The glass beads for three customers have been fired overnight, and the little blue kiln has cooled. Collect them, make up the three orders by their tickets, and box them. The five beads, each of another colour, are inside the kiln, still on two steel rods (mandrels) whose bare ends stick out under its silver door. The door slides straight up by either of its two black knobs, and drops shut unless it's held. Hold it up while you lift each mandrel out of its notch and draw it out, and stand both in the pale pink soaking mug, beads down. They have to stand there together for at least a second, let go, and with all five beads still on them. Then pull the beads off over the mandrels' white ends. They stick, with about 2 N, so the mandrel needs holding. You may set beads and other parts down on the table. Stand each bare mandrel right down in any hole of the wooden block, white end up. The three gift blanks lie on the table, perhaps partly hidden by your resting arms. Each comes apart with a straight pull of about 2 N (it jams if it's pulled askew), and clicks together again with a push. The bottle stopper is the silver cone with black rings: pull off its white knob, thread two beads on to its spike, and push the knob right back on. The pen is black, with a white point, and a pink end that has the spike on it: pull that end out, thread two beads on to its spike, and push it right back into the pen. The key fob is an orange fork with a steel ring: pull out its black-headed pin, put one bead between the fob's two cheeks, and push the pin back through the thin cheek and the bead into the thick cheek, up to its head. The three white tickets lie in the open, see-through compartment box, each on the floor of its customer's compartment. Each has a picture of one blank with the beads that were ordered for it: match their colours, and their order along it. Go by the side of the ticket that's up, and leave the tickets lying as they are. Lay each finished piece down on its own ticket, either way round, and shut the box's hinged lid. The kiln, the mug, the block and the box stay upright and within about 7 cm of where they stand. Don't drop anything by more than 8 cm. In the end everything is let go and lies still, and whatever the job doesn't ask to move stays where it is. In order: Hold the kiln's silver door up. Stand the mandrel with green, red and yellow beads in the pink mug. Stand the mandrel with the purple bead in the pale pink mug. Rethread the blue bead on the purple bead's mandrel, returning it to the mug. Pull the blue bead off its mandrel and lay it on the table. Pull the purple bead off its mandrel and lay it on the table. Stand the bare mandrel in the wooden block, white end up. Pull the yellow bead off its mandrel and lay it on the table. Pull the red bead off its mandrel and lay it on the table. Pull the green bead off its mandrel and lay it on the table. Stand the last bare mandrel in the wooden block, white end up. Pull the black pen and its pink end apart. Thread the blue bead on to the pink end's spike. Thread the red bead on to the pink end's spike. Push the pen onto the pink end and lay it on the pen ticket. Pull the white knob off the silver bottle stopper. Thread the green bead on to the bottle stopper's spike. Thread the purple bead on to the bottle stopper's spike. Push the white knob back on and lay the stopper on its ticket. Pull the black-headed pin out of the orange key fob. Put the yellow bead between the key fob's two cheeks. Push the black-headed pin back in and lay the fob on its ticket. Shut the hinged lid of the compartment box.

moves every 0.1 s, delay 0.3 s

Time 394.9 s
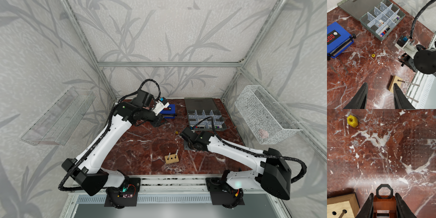C550 R549679322501597526599503488028 L507627332565572526557477421036

R464517519489540491490
R463524500498542487490
R480518483500531488490
R492508486500520491490
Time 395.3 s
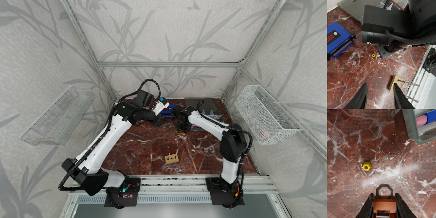C550 R536680345508599509589497454028 L507627332565572526557477421036

R507501494499512495490
R512499502499509496490
R510501501499505497490
R507501500498503497490
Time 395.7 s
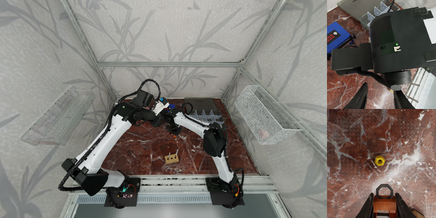C550 R528685340518598507576491435028 L507627332565572526557477421036

R505502499498501498490
R503502499
R502503499
R501503499
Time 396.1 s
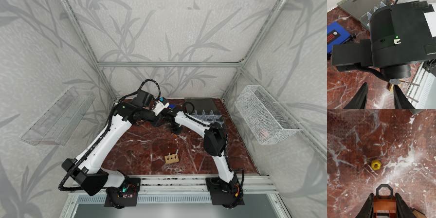C550 R530684341519598507573490433028 L507627332565572526557477421036

R500502499
hold
hold
hold
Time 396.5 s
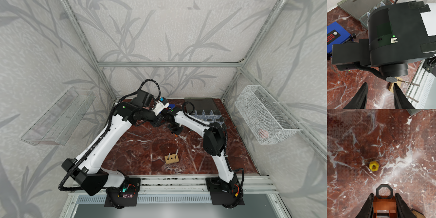C550 R531685340520598506573489433028 L507627332565572526557477421036

L495495498
L490490497
L478494492504499500500
L466498488508499499500
R501502497503502499490 L463508484512499498500
R502503494505504498490 L466514485516500497500
R503504492508506497490 L473519490518500497500
